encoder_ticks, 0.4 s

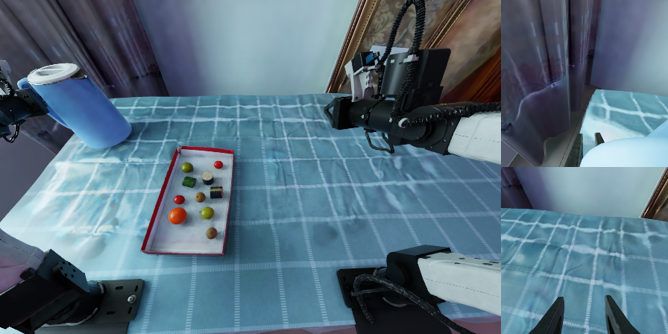R joints 8 70 42 -2 -1 -1, 379 -249 185, 86 15 -49, 18 -98 0, 40. L joints 38 121 76 27 31 4, 511 599 144, 96 10 -26, 13 -99 9, 11. Camera -17 -5 462, 60 -4 -80, -4 -100 2
2143,2840,2527,2027,2032,2037,40,2481,3425,2916,2356,2396,2094,11

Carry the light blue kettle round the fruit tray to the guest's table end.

2143,2840,2527,2027,2032,2037,40,2478,3421,2904,2388,2410,2101,0
